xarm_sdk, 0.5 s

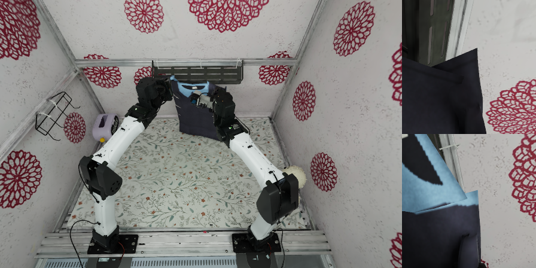R 495 -145 436, 100 1 4, -3 -16 99, 12. L 570 71 439, 96 -27 1, 5 23 97, 11. Camera -130 -67 875, 65 -1 -76, -1 -100 0
right.set_servo_cartesian([495.4, -144.5, 436.0, 87.9, -9.2, 91.1])
right.set_gripper_position(108)
left.set_servo_cartesian([569.9, 70.8, 439.1, 89.6, 13.4, 74.5])
left.set_gripper_position(100)

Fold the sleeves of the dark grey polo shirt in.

right.set_servo_cartesian([364.9, -100.3, 310.5, 92.7, -14.1, 94.2])
right.set_gripper_position(79)
left.set_servo_cartesian([441.4, 124.4, 312.2, 99.5, 12.9, 74.8])
left.set_gripper_position(78)
